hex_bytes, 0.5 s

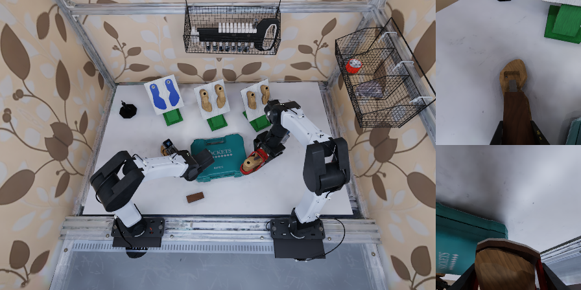R 159 836 388, -28 93 -23, 62 -1 -79, 61. L -208 869 401, -51 60 61, 77 0 64, 26. Camera 947, -2 88 47, 100 2 0

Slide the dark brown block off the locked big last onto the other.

800800800800800800C8E8337FB79980274D800FFF
